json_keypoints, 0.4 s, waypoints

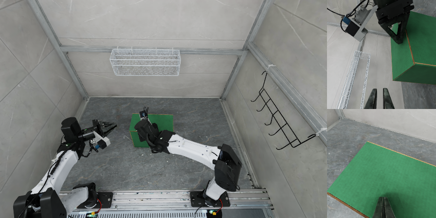R 310 40 211, 76 31 -57, 38 -93 1, 0. L 285 190 264, 45 -89 -8, -21 -2 -98, 11. Camera -124 -42 876, 65 -2 -76, -1 -100 2
{"right": {"points": [218.2, 3.1, 278.9, 306.2, 49.1, 210.8, 313.7, 30.6, 211.0]}, "left": {"points": [231.4, 296.4, 273.6, 281.9, 189.2, 249.1, 288.5, 189.8, 279.6]}}

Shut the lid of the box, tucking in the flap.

{"right": {"points": [212.1, 1.1, 258.7, 295.7, 43.1, 183.0, 303.5, 24.7, 184.0]}, "left": {"points": [217.3, 311.5, 274.1, 283.0, 216.2, 238.8, 294.6, 218.6, 267.7]}}
